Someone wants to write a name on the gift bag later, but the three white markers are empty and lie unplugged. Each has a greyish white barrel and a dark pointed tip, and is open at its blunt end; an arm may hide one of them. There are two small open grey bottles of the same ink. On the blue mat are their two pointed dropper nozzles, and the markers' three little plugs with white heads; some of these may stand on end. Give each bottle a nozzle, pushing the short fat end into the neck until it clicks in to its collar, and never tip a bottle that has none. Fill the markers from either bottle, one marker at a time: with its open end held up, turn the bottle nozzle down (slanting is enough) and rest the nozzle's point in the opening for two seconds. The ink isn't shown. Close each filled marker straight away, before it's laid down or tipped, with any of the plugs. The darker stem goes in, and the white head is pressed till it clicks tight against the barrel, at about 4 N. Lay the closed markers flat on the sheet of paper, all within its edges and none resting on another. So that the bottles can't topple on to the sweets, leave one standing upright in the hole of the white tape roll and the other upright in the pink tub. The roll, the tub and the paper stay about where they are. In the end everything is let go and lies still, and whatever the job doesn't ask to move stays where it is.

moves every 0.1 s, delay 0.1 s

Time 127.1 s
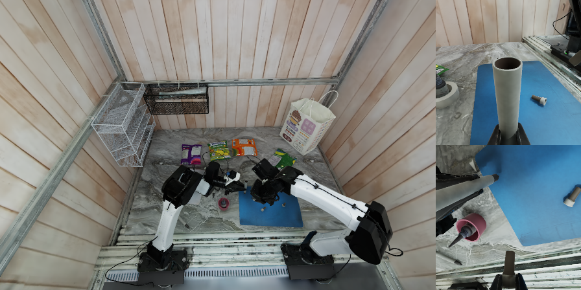C550 R538693335467594506577531445013 L533711353597509477477498403012

R489477512483518514490 L500502500
R489476514483518514490
R489477515483518515490
R489478517483518515490
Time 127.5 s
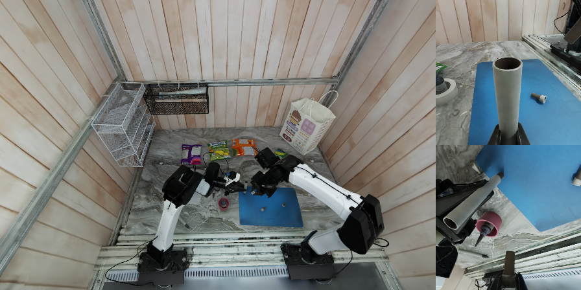C550 R536688340458591498561527425013 L533711353597509477477498403012

R489479517482518515490
R489479519482518515490
R489480521483518515490
R489480521483518516490
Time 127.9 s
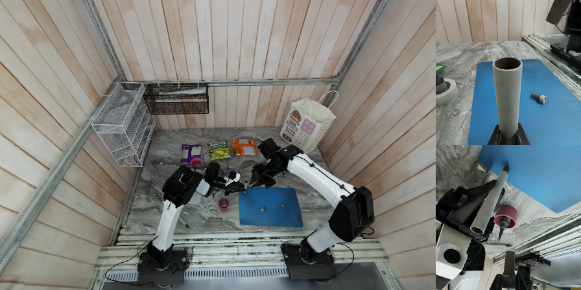C550 R535685346449585492542517411013 L533711353597509477477498403012

R489484520483518516490
R490486518483518516490
R491491515488512513490
R491494513494507510490
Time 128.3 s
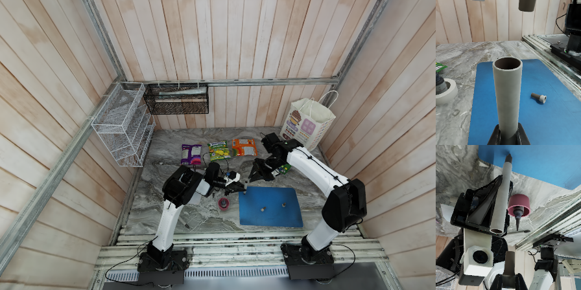C550 R534684351439578487524503403013 L533711353597509477477498403012

R490497511499503508490
R491498509502501507490
R492499508503500506490
R493502506502500506490
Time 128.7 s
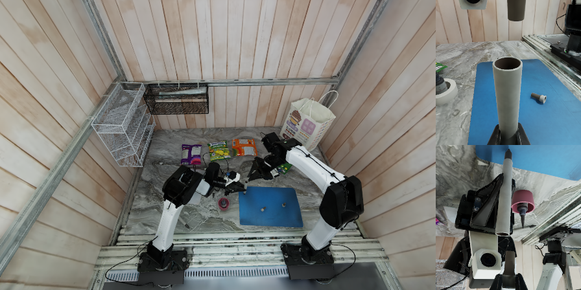C550 R533684353437577488521502402013 L533711353597509477477498403012

R493505504501500505490
R493507503501500505490
R493504504501500505490
R494501503502499505490
